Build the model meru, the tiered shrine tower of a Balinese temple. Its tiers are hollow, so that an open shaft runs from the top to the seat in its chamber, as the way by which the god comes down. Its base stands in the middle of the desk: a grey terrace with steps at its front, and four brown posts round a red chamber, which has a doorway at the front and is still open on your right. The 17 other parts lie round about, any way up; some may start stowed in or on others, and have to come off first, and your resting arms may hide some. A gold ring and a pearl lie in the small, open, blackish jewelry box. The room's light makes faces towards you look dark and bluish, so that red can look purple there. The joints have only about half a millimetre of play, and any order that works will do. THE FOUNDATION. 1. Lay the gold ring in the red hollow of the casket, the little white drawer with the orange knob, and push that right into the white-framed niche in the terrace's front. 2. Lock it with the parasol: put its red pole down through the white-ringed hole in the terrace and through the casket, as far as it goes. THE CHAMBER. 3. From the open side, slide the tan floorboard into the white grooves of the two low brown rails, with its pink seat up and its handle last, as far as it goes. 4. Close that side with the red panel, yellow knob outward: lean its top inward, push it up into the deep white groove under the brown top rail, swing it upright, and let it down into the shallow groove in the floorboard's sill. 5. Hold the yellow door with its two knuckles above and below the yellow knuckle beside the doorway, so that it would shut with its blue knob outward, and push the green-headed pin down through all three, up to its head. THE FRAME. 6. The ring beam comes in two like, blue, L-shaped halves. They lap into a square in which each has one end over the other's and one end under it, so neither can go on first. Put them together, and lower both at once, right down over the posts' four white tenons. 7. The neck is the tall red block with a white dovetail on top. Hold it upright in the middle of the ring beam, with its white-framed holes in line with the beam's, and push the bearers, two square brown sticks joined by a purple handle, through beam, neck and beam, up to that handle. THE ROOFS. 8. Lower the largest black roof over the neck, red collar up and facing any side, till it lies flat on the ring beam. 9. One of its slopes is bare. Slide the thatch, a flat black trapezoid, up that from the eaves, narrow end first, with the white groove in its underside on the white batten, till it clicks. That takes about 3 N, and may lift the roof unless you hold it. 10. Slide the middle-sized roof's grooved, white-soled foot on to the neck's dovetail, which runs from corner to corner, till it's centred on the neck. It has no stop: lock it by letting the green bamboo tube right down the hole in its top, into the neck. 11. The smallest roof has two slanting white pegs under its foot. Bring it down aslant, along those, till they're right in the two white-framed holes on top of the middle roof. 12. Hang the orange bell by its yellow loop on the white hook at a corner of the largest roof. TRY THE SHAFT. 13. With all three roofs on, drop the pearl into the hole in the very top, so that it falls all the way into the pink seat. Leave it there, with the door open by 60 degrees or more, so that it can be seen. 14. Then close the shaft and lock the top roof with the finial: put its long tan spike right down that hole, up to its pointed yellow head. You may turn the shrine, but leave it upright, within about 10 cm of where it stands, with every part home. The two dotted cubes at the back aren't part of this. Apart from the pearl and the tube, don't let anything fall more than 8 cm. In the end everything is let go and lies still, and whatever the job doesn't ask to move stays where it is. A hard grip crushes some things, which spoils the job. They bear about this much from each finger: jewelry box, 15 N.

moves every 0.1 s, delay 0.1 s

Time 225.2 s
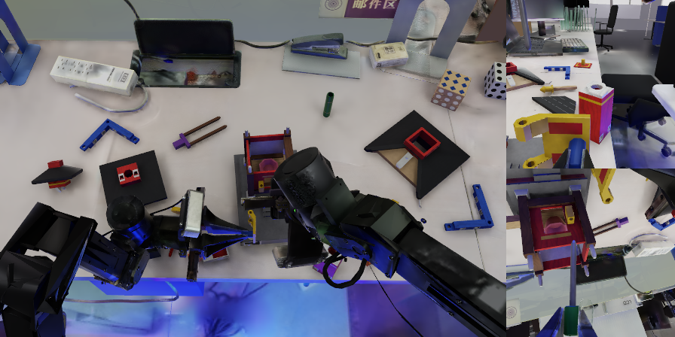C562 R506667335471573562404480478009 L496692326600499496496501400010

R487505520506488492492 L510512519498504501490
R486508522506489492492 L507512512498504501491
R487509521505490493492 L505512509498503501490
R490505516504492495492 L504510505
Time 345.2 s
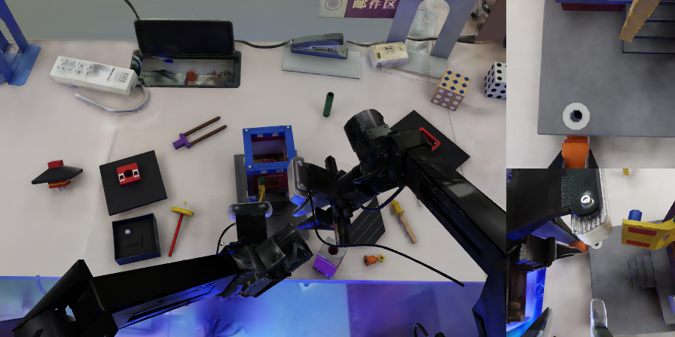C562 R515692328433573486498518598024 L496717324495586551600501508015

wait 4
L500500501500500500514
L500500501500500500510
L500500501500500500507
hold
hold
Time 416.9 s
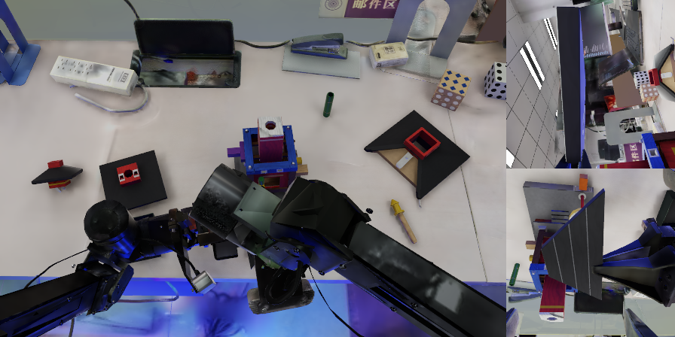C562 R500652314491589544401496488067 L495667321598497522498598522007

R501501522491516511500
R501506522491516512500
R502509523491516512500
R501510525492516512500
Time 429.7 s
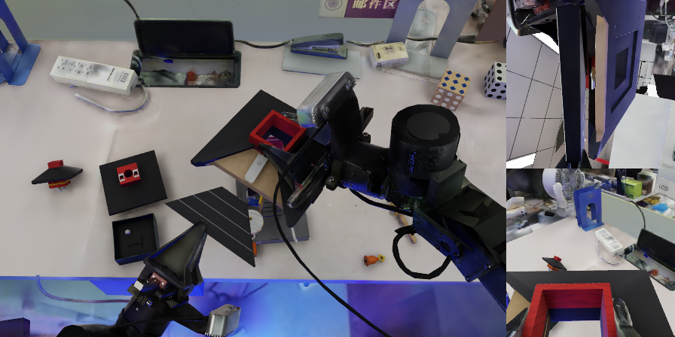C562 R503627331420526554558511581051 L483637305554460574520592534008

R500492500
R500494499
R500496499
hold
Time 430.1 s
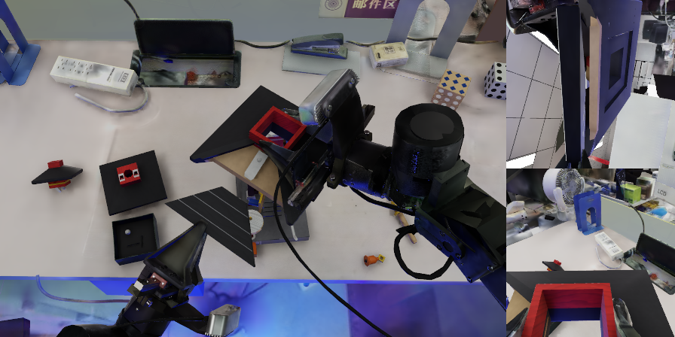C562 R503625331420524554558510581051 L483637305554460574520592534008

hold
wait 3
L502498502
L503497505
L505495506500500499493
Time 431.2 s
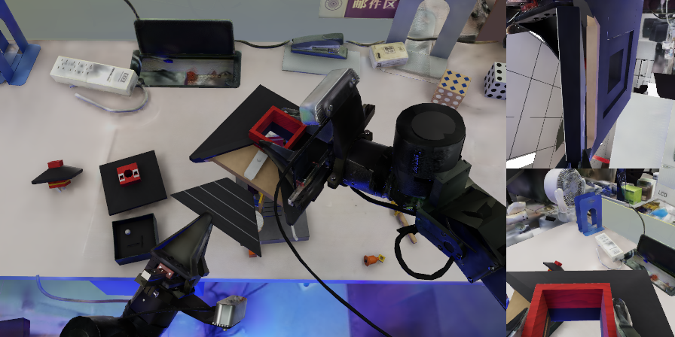C562 R503625331420524554558510581051 L485635308554461575520592534008

L502497501
hold
hold
hold
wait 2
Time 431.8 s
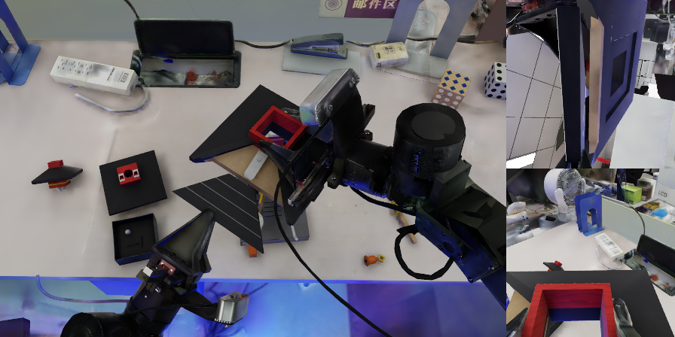C562 R503625331420524554558510581051 L485634308554460574521592534008

hold
hold
L501500499
L501500498
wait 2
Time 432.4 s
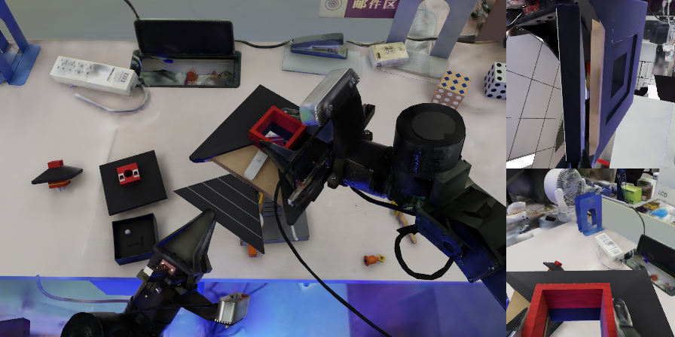C562 R503625331420524554558510581051 L486634308554460574521592534008

hold
hold
hold
hold
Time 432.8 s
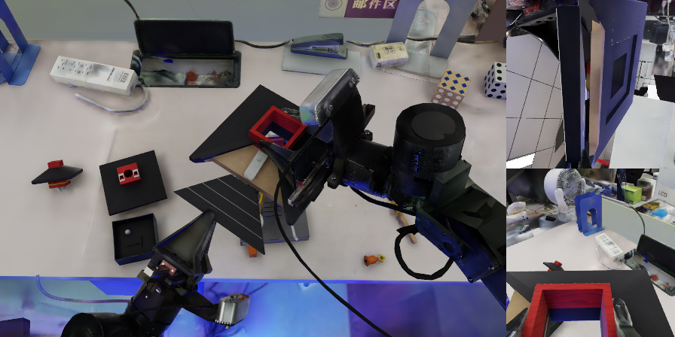C562 R503625331420524554558510581051 L486634308554460574521592534008

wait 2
L501499502
L502498503
L503499503
L503499504
L504499504
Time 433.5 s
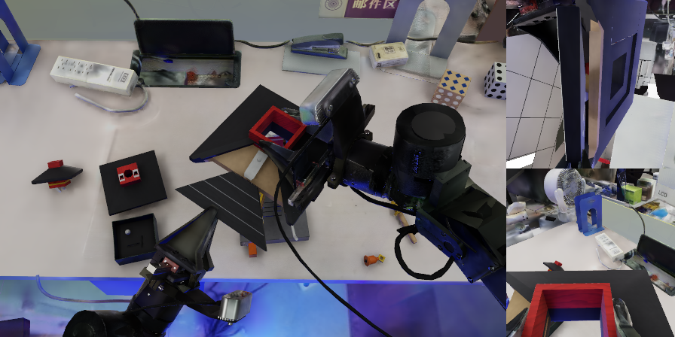C562 R503625331420524554558510581051 L486634310554461575520592534008

L504498503
L503498502
L503497503
L503497503
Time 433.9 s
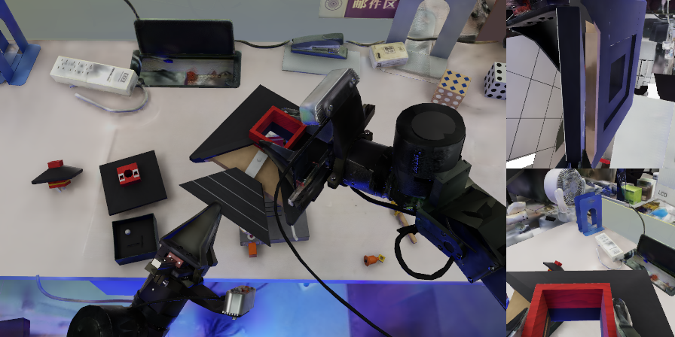C562 R503625331420524554558510581051 L487634311554461575520592534008

L503497503
L502498502
L501499501
hold
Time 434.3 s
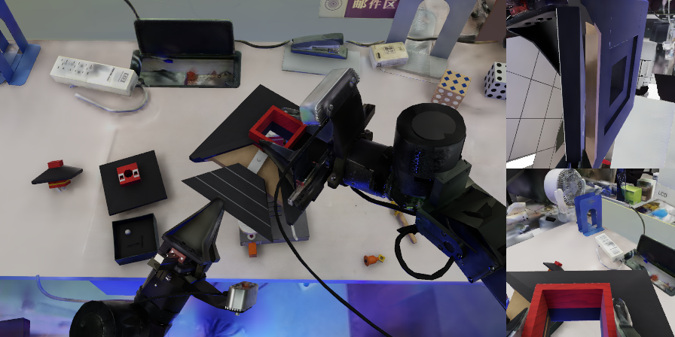C562 R503625331419524554558510581051 L488633312554460574520592534008

hold
L503498503500501499506
L504497505
L505496506
L505496506
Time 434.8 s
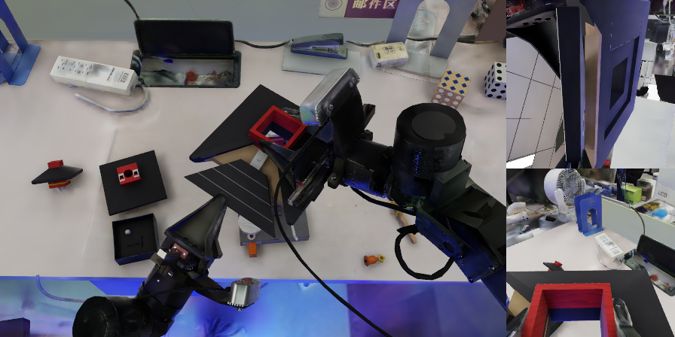C562 R503625331420524554558510581051 L489633313554460574521592534008

L505496506
L505496505
L504496505
L504496506
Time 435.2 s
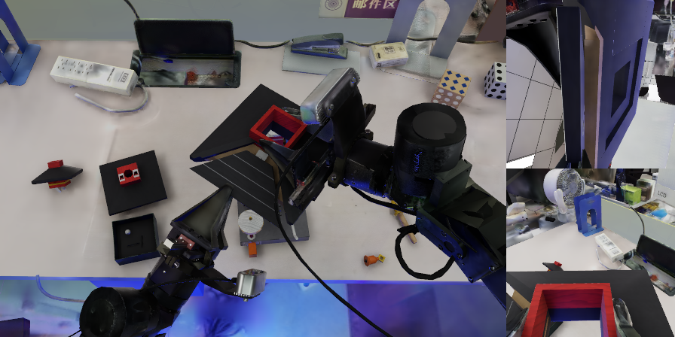C562 R504624331420524555558510581051 L491632315554461575521592534008

R499501499 L504497504
R497502497 L504496504
R496503496 L505495504
R496503495499497500490 L504496503
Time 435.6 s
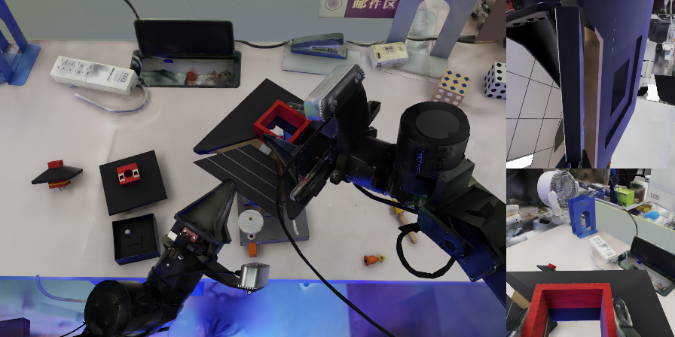C562 R505623333422523558561509579051 L492631317553460575521592534008

R495504494498496500490 L504497501
R494505493498496500490 L503498500
R494505493498496500490 L503498500
R494505493498496499490 L503498499
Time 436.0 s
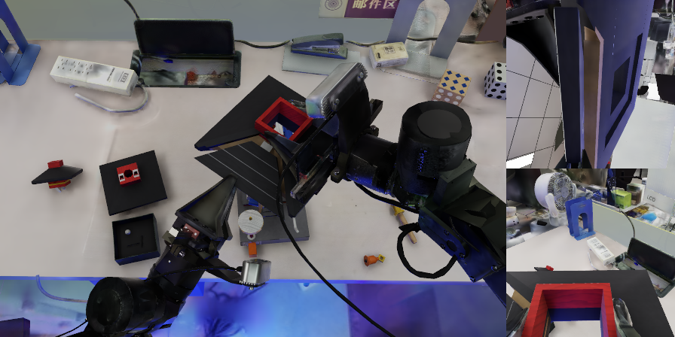C562 R505623333422523558561509579051 L492630318553460575521592534008

R495504494498496499490 L503498499
hold
hold
hold
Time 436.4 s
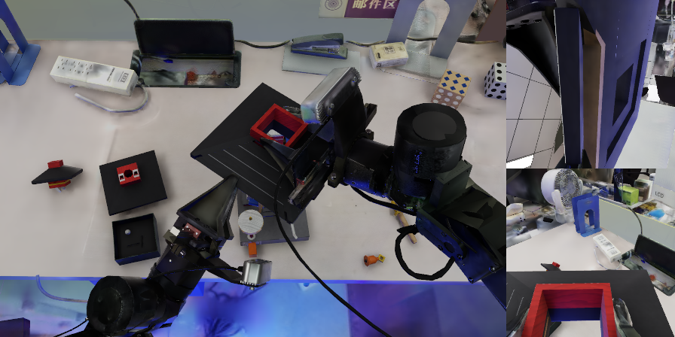C562 R504624331420524555559510580051 L492630318554460574521592534008

hold
L501499499500500500520
L501499499500500500520
R500498501 L500501500500499500512
R499496500 L500503501
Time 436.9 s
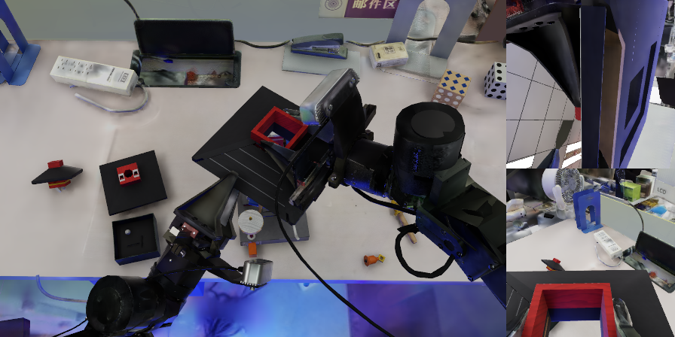C562 R504626331420526554558510581051 L493629317554459574522591534026

R499496500 L500503501
R499496500 L500503501
R499496500 L500503501
R500496500 L500503501
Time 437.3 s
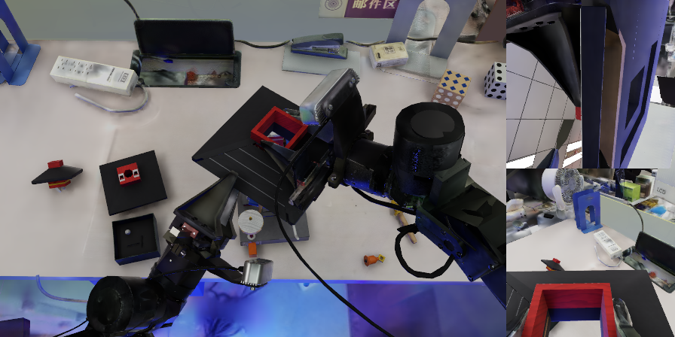C562 R504625331420526555558510581051 L493629317553459574522591535026

R500497500 L500503501
R500497500 L500503501
R500497500 L500503501
R500497500 L500503501
R500497500 L500503501
R500498500 L500503501
R500498500 L500503501
R500498500 L501503501
R500498500 L501503501
R500498500 L500503501
R500498500 L500502501
L500502501
L501502500
L501502500
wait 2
L494506491499500501495
L487511482499500500495
R502501502 L481506473501501500493
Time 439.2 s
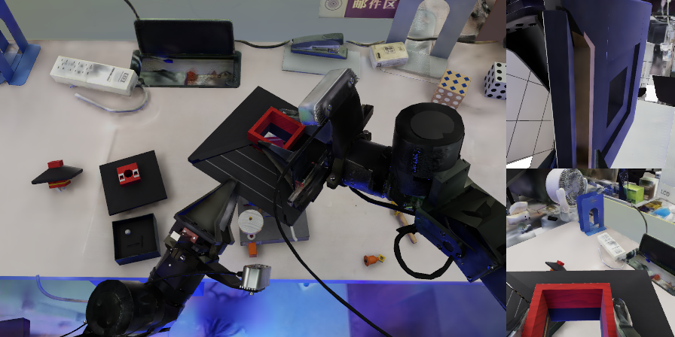C562 R501625328417525549553512584051 L491633314556462574520592533023

R509499511502507499490 L477503470502501500494
R510498513503508499490 L478502470502502500500
R507503510501506498490 L483506472504506502500
R503507505499503498490 L487512475505509504500
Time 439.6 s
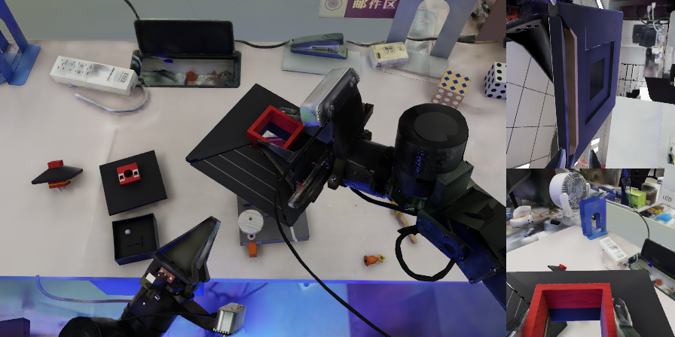C562 R503623330419522554557510582051 L484639304560466573515594531018

R502507503 L500516490504513508500
R501506502 L510512504503516508500
R499498507499503498490 L512511514499518507500
R498489512499506498490 L510508518497519506500
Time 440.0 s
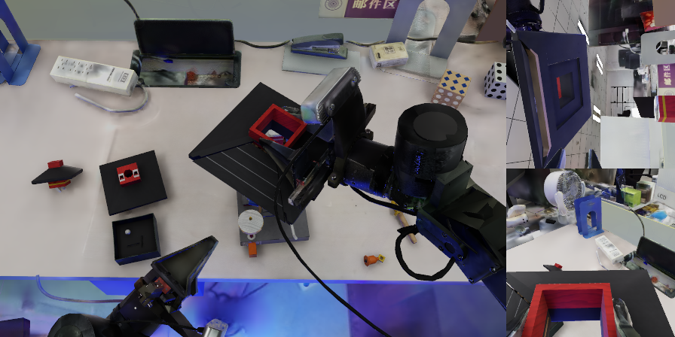C562 R503624332420524555559511580051 L486652306575480563503596526018

R499488509500505499490 L506497509500514501500
R498499515499508499490 L502497510498513500500
R496511524498512498490 L497499518497514500500
R497511523498512499490 L496497516498511499500
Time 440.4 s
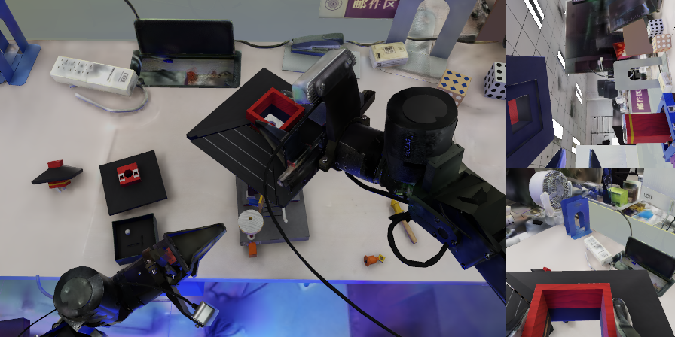C562 R502624338427528563567509574051 L486659315585493552499599515018

R499508520499512500490 L496495515498511499500
R499505519501512500490 L493492522499511498500
R498508521501513500490 L490496527498510499500
R499509520501513500490 L490495527499510498500
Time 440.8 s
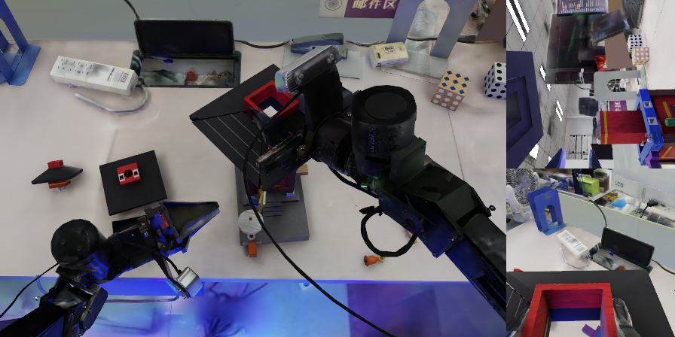C562 R502629346439531573578508562051 L483663325590500543498600504018

R500509519501513500490 L491492529501508498500
R500511518501513500490 L490492530502507498500
R500507512501509501490 L494489517505505498500
R501510513501512500490 L494491515505505498500
